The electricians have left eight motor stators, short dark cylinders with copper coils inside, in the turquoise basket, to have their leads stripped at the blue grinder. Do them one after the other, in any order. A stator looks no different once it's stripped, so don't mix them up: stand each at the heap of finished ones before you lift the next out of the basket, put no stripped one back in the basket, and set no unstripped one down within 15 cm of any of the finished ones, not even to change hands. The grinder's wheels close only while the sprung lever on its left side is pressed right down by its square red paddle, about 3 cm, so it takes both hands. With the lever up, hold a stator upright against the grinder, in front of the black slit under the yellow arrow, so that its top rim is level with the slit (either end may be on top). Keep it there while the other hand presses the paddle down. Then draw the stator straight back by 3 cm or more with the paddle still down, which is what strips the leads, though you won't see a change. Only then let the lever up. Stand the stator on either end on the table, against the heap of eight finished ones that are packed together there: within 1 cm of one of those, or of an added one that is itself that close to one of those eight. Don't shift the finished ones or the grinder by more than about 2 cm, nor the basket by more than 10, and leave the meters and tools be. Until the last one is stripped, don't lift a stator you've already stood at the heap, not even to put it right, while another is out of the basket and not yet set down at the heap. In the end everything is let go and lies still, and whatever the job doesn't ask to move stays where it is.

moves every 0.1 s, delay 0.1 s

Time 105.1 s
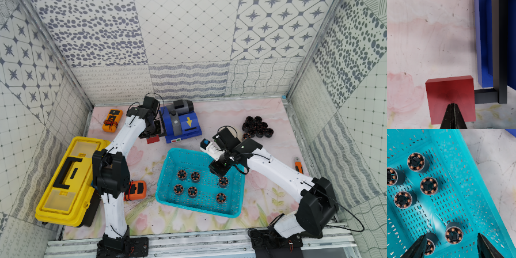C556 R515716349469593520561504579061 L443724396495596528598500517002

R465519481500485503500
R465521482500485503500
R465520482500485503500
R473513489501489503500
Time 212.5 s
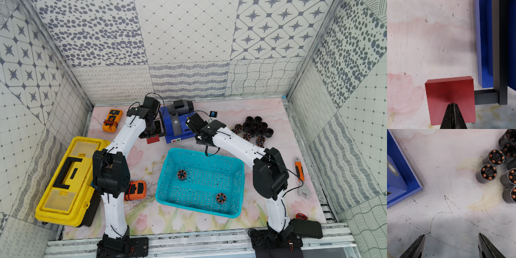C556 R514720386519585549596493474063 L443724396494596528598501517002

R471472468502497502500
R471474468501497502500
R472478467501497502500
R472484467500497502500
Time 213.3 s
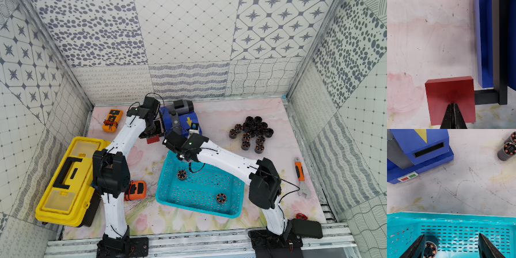C556 R494713366511585551599496484063 L443724396494596528598501517002

R475527478499496499500
R478530481499496499500
R481530484499497500500
R484526488
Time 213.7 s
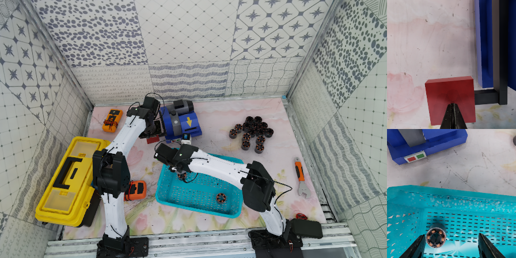C556 R487721358511586550599494489063 L443724396494596528598501517002

R489518492500499501500
R490515493
R491514493
R491515493
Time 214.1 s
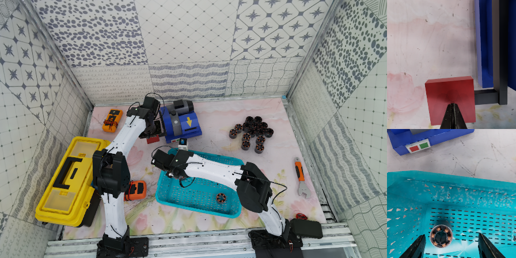C556 R483726356509586551599495489063 L443724396494596528598501517002

R493516492
R494515492
R495513493
R495512493
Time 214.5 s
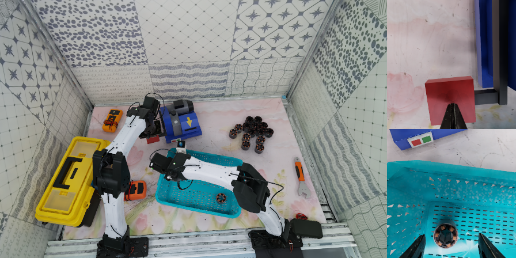C556 R481729355509586550599496489063 L443724396494596528598501517002

R495512493
R497511493
R498509494
R500507495
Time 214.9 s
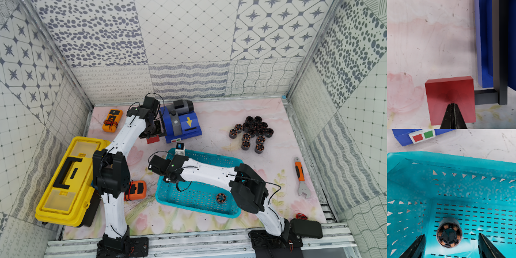C556 R480731354509586550599496489063 L443724396494596528598501517002

R500506496
R500505496
R500505496
R500505496
R501504497
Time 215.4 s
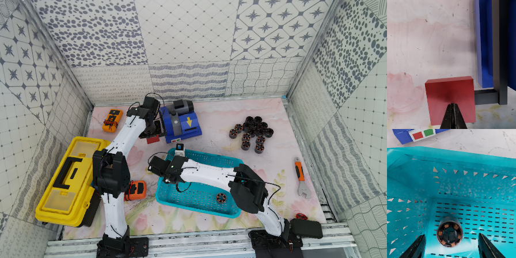C556 R480732354509586550599496490063 L443724396494596528598501517002

R501502499
hold
hold
hold
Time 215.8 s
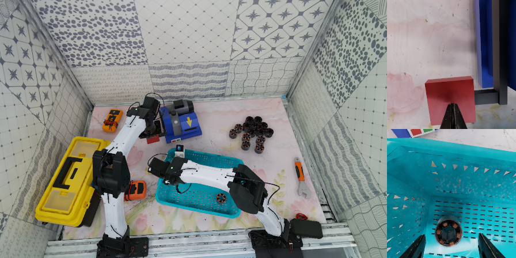C556 R480733353509586550599495490063 L443724396494596528598501517002

R499510501500498503492
R498518501499496506492
R498522501499495508495
R493508503499495510500
R491501502499496509500
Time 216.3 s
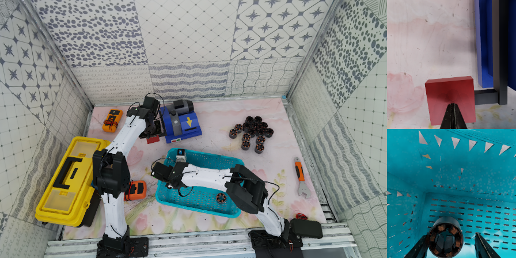C556 R481741352508586550600496492055 L443724396494596528598501517002

R490497503499497508500
R491496503499498507500
R494498502499498506500
R495500502499499505500
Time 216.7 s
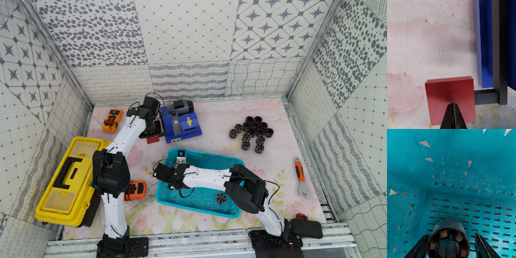C556 R480744353504586550600499494055 L443724396494596528598501517002

R496502501499499504500
R495502501499499504500
R496503501498499503500
R497502500498499502500
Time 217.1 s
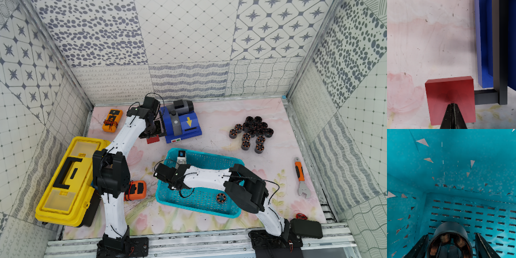C556 R480745353503586551600501493055 L443724396494596528598501517002

R497501500498499502500
R498502500498499502500
R498502500498499502500
R498502500498499502500
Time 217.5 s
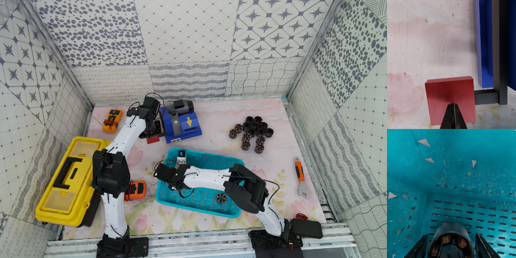C556 R480745353502586551600501493055 L443724396494596528598501517002

R499501499498499501500
hold
hold
hold
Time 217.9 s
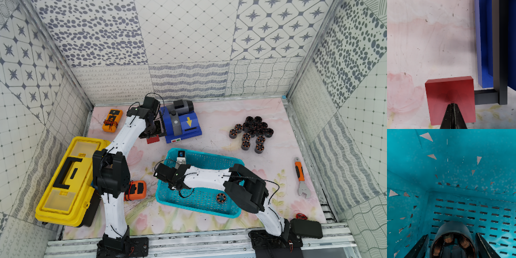C556 R479746353501587550600502494055 L443724396494596528598501517002

hold
hold
R500499501500500500478
R500499500500500500478
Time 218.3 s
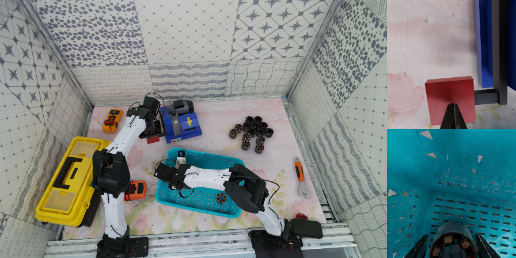C556 R479746353501587549600502495050 L443724396494596528598501517002

R500499500500500500488
R500499500500500500491
R500499501500500500491
R500499501500500500491
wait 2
R499490500
R499482500
R499467501
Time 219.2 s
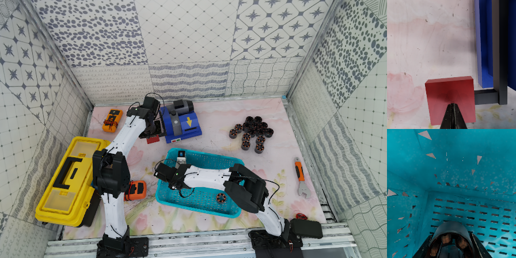C556 R479746353501587549600502495043 L443724396494596528598501517002

R498454502
R497443506501499502490
R498436508501497503490
R501433510501495502490
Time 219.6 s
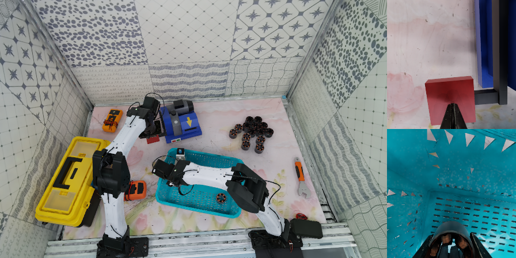C556 R479739353503588547600499496043 L443724396494596528598501517002

R504434510500494502490
R506437513499494501490
R508440513499493500490
R509443517500492501490
